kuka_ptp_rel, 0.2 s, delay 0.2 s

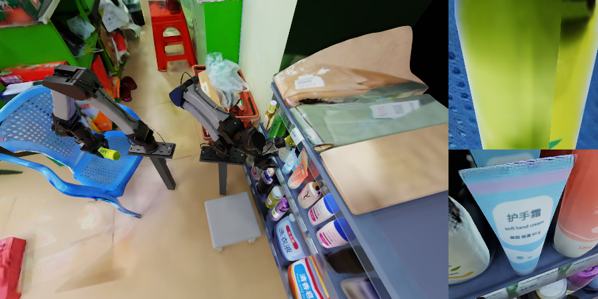R joints -124 28 9 -19 -27 -21, -51 -393 79, -1 -84 -55, -100 0 1, 54. L joints 90 113 56 -42 -1 13, -11 431 -57, -3 -18 -98, 97 -22 1, 44. Camera -498 -226 786, 56 6 -83, 10 -99 0

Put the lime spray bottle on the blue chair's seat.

R: PTP_REL {A1 0.08, A2 0.04, A3 0.00, A4 0.10, A5 0.05, A6 0.03}
R: GRIP(54.6)
L: PTP_REL {A1 0.06, A2 0.00, A3 -0.18, A4 0.26, A5 0.05, A6 -0.24}
L: GRIP(36.4)
